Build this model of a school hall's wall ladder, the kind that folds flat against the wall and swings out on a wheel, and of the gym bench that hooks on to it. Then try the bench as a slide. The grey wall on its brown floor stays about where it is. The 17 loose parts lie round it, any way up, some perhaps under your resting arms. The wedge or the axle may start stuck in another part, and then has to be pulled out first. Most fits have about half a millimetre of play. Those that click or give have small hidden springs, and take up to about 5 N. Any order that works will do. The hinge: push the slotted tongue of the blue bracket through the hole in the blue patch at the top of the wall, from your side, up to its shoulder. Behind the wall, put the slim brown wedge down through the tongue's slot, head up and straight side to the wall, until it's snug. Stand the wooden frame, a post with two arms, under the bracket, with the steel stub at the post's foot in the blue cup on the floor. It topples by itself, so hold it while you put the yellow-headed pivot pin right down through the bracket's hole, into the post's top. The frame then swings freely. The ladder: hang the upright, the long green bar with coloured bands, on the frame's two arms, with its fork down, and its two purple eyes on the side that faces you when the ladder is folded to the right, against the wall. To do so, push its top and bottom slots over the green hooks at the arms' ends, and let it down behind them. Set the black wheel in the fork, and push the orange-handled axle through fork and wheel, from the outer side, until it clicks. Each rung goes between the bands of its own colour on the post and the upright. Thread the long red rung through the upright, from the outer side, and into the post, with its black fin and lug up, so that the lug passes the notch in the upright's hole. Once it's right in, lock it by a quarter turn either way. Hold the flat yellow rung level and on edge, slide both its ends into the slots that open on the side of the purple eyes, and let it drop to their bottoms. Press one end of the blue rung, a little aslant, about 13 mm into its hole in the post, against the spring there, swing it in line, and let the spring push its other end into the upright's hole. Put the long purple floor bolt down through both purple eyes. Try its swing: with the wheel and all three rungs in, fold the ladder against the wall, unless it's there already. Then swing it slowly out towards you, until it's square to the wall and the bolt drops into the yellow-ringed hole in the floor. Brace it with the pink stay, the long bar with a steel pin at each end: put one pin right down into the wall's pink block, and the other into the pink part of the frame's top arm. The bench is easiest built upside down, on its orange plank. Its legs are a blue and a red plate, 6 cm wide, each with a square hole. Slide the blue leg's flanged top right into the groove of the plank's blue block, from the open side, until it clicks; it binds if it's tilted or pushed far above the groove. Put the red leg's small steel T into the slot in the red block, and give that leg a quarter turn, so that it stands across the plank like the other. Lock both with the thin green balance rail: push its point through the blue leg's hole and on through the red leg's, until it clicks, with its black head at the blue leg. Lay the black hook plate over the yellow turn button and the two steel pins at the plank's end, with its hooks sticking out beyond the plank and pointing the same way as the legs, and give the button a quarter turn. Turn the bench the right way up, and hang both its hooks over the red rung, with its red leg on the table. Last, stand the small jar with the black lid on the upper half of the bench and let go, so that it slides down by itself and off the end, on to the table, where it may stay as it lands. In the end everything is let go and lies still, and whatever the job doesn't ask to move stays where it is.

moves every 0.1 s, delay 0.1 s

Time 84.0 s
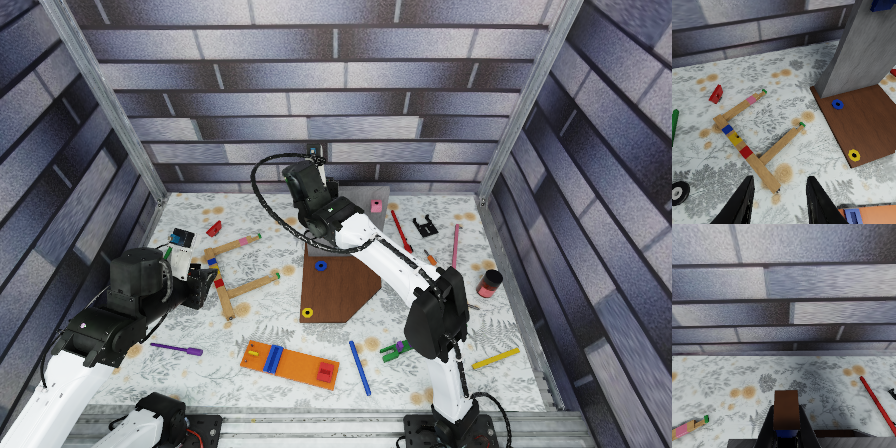C550 R494644403500537593600499500014 L436657345524557579596501470039

R500521498496498497490
R500524497495498496490
R499527497494498495490
R499529497492498494490
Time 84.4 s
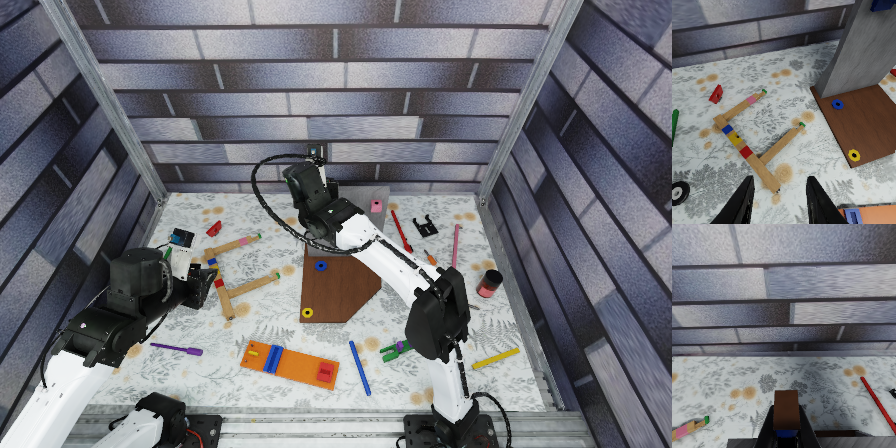C550 R494644403500537593600500500014 L436657345524557579596501470039

R499532497492498494490
R500535496491498493490
R500537496490497492490
R500540495489497492490
R499543495488497491490
R500546494487497491490
R500548494487497490490
R500551493486497489490
R500554493485496489490
R500557492484496488490
R500556492484496488490
R500556492484496488490
R500556492484496488490
R500555492485496489490
R500552493486497489490
R500550493486497490490
R500547494487497490490
R500544494488497491490
R500541495489497491490
R500538495489497492490
R500536496490497493490
R500533496491498493490
R499530497492498494490
R499528497493498494490
R500525497493498495490
R500522498494498496490
R500519498495498496490
R500516498496499497490
R500513499497499498490
R500510499498499498490
R500507499498499499490
R500505500499499500490
R500502500500499500490
R500499500501499501490
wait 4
R500500500501499501514 L499506501495498500515
R500500500500500501511 L498512502491497500515
R500499500500500500509 L496519506484494499508
